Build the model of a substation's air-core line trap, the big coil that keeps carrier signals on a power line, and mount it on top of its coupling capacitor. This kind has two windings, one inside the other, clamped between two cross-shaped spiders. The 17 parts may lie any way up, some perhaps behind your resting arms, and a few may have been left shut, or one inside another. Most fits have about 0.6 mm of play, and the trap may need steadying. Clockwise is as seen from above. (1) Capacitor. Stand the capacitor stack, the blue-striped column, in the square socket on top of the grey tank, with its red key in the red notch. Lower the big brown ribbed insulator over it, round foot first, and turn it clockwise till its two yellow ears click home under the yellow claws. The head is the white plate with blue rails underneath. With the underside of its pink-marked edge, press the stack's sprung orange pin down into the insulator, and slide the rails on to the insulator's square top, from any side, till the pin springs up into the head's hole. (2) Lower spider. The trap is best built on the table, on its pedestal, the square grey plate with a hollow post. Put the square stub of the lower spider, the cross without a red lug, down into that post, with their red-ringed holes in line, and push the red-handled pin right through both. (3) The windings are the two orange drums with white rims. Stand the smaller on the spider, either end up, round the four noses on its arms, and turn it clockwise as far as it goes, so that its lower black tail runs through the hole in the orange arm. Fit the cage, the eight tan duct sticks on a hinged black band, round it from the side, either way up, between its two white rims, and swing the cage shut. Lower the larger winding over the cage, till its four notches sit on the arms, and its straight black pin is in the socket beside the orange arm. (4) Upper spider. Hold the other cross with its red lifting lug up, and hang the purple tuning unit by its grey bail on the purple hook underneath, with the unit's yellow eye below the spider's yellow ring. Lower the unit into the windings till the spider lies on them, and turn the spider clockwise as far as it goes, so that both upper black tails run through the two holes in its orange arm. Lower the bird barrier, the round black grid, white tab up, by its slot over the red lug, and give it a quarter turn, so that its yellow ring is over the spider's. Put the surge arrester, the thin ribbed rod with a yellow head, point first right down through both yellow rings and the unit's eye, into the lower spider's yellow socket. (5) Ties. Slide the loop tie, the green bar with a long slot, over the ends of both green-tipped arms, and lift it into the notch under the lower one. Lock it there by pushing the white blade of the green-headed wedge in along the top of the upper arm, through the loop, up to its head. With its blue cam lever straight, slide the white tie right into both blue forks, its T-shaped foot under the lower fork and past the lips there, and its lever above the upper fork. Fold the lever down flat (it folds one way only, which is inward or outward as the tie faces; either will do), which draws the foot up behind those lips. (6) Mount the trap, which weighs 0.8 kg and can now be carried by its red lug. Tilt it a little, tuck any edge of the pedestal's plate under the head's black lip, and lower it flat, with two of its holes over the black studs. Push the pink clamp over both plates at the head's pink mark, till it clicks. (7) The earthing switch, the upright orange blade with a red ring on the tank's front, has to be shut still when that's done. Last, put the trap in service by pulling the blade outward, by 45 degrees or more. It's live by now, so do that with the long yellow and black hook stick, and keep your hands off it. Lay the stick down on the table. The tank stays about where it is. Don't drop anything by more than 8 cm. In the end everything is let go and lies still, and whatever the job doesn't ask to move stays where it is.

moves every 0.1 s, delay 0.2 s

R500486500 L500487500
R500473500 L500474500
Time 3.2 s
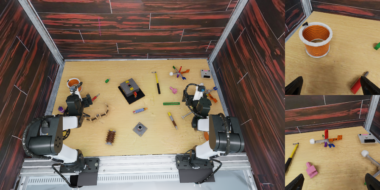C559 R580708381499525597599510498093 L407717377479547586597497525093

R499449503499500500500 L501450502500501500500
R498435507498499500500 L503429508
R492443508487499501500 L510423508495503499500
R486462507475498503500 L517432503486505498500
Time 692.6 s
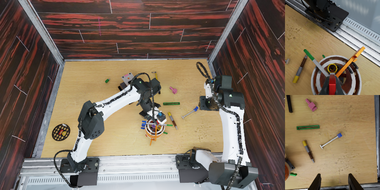C559 R581681343501593537600500496041 L523696323546573450423506437008

L496505495497500503493
L495504495497500503493
L495505495496500503493
L495505495496500504493
L495505495496500503493
L496504495497500503493
L496505495497500503493
L496505495497500503493
L495505495496500503493
L495505495496500504493
L495505495496500504493
L496505495497500503493
L496504496497500503493
L496505495497500503493
L495504495497500503493
L496505495497500503493
L495505495496500504493
L495505495496500504493
L495505495497500503493
L496504495497500503493
L496505495497500503493
L495505495496500503493
L495505495496500503493
L495505495496500504493
L495505495496500503493
L496504495497500503493
L496505495497500503493
L496505495497500503493
L495504495497500503493
L495505495496500504493
L495505495496500504493
L495504495496500503493
L496505496497500503493
L496505495497500503493
L496504495497500503493
L495505495496500503493
L495505495496500504493
L495505495497500503493
L496504495497500503493
L496505495497500503493
L495505495496500504493
L495504495496500503493
L495504495497500503493
L496505495497500503493
L496505495497500503493
L495505495496500503493
L495505495496500504493
L495505495496500504493
L496504495497500503493
L496504495497500503493
L496505496497500503493
L495505496497500503493
L495505495497500503493
L495504495496500503493
L495505495496500503493
L495505495496500504493
L496505496497500503493
L495505496497502503493
L495505496497505503493
L494505496497508504493
L494505496497510504493
L493505495497509504493
L492505495498508503493
L492505495498505503493
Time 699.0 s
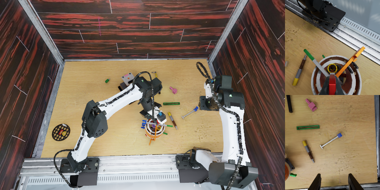C559 R581681343501593537600500496041 L523696323542573447419505442008

L493505496498504503493
L494505496498502504493
L494505496497501504493
L494505497498501504493
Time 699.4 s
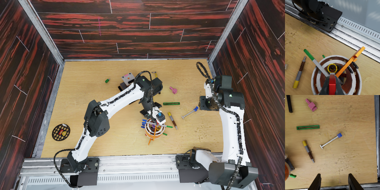C559 R581681343501593537600500496041 L523696323540573445416506446008

L494505497498501504493
L494505497497501504493
L494505497497500504493
L495505497497500504493
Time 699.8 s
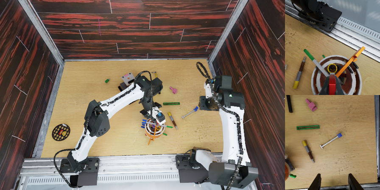C559 R581681343501593537600500496041 L523696323540573445416506446008

L495505497497500504493
L495505497497500504493
L494505497497500504493
L494505497497500504493
L494505497497500504493
L495505497497500504493
L494505497497500504493
L495505497498500504493
L495505497498500504493
L495505497498500504493
L494505497498500504493
L495505497497500504493
L495505497498500504493
L495505497498500504493
L495505497498500504493
L495505497498500504493
L495505497498500504493
L495504497498500504493
L495504498498500504493
L496504498498500503493
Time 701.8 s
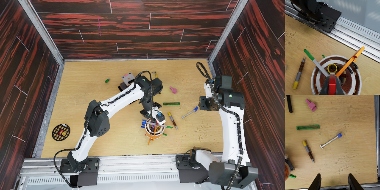C559 R581681343501593537600500496041 L522696323540573445416505446008

L496504499499500503493
L497504499499500503493
L497504499499500503493
L497505499
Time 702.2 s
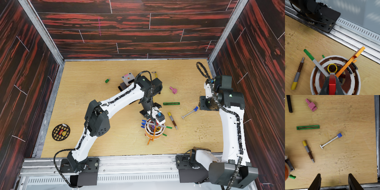C559 R581681343501593537600500496041 L522696322540572444416504446008

L497504500
L497504499
L497504499
L497504499
L497505499
L497505499
L497504499
L497504499
L497504500
L497504500
L497504500
L497504500
L497504500
L497504500
L497504500
L498504500
L498504500
L498504500
L498504500
L498504500
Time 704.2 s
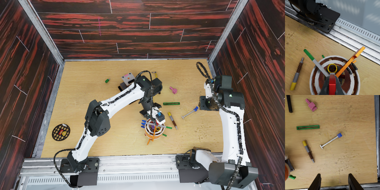C559 R581681343501593537600500496041 L522696322539572443416503446008

L498504500
L498504500
L498504500
L498504500
L498504500
L498504500
L498504500
L498504500
L498504500
L499499500500500501493
L500493500500500499493
L499494500500499500493
L499494499501498500493
L500494500501497500493
L500494500501496500493
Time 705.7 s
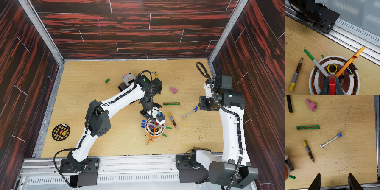C559 R581681343501593537600500496041 L522696322539572442416502446008

L499494501502495500493
L499494500502494500493
L499494501502494500493
L501492502503494499493
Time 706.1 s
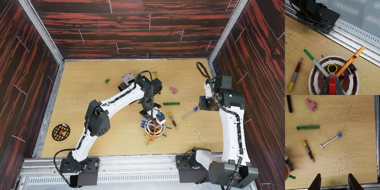C559 R581681343501593537600500496041 L521696322539572442417500444008

L502488503504494497493
L502488503504493497493
L502489504504493497493
L503488504504493497493
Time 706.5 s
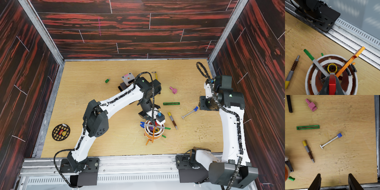C559 R581681343501593537600500496041 L521698321539572443419498441008

L503489503504493497493
L503489504504493497493
L503489504504493497493
L504489504504493497493
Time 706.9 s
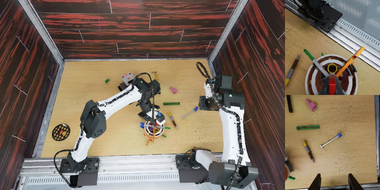C559 R581681343501593537600500496041 L521698321542572445422498438008

L504489503504493497493
L505489503504493497493
L505489503504494497493
L504489504504494497493
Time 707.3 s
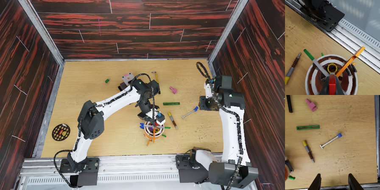C559 R581681343501593537600500496041 L521698321544572447424498435008

L504489504504495497493
L504489504504496497493
L504489504504497497493
L504489504504497497493
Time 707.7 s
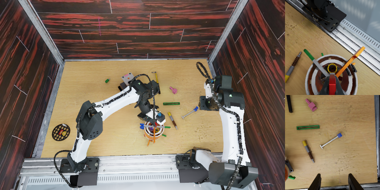C559 R581681343501593537600500496041 L521698321545572448426497432008

L504489504505497497493
L504489504505497497493
L504489504505497496493
L504489504505498496493
L504489504505498496493
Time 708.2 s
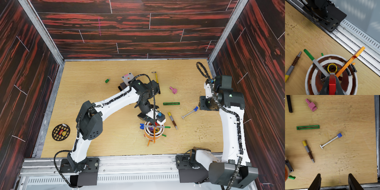C559 R581681343501593537600500496041 L521698321545572448427497432008

L504489504505498496493
L504489504505498496493
L504489504505498496493
L504489504505498496493
L504489504505498496493
L504489504504498496493
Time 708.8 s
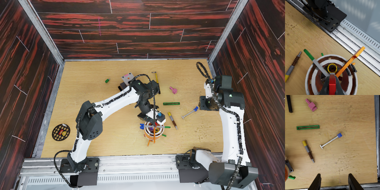C559 R581681343501593537600500496041 L521698321545572448427497432008

L504490504503498496493
L503490503502499496493
L504490502502500496493
L504490502502500496493
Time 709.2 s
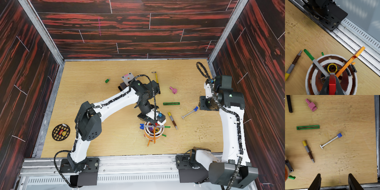C559 R581681343501593537600500496041 L521697321545574450428497431008

L504490502502500496493
L503490502502500496493
L503490502502500496493
L503490502502500495493
L504490502502501495493
L504490502502501495493
L504490502502501495493
L504490502502501495493
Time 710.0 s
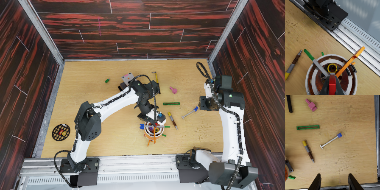C559 R581681343501593537600500496041 L521697321545574450428497430008

L504490502502501495493
L504490502502501495493
L504490502502501495493
L504491502502501495493
L504491502502501496493
L504491502502501496493
L504491501501501496493
L504491501501501496493
L504491501502501496493
L504491501501501496493
L504491501501501496493
L504491501502501496493
L504491501501501496493
L504491501501501496493
L504491501501501496493
L504491501501501496493
L504491501501501496493
L504491501501501496493
L504492501501501495493
L504493500501501495493
L504493500500501496493
L504493500500501496493
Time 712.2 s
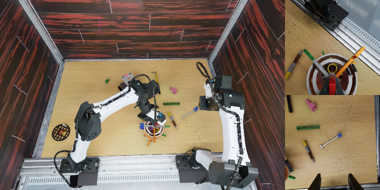C559 R581681343501593537600500496041 L520697321545575451428498430008

L504493500500501496493
L504493500500501496493
L504493500500501495493
L504494500500500496493
L503495499500500496493
L503494499500500496493
L503495499500500496493
L503495499500500496493
L503496499499500497493
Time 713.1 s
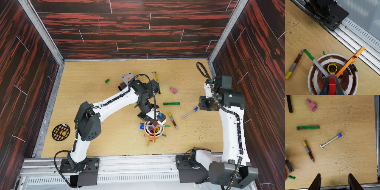C559 R581681343501593537600500496041 L521696321546575452428499430008

L502496498499500497493
L502496498499500497493
L502496498
L502496498
L502496498
L502496498
L501497498
L501498498
